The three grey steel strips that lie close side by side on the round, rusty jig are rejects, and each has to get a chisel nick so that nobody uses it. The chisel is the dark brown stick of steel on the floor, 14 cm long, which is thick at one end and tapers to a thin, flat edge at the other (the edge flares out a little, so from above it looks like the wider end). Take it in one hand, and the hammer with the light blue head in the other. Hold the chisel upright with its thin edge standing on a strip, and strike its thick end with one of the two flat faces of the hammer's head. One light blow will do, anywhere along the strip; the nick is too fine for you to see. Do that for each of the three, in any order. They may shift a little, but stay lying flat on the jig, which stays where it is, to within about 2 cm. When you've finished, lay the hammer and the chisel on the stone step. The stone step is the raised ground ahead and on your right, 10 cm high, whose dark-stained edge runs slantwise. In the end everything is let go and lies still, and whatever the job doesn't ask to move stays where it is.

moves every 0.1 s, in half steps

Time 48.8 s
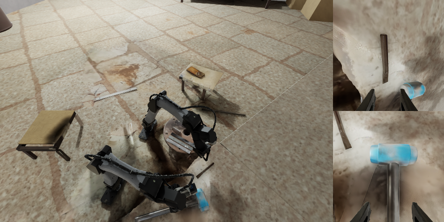C548 R523713300559580509524493403055 L555713352530587461550451429035

hold
hold
hold
hold
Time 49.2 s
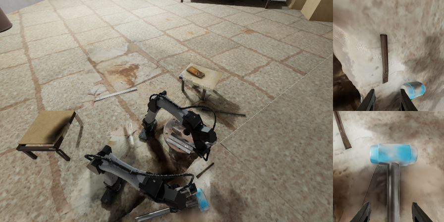C548 R523713300559580509524493403055 L555713352530587461550451429035

done
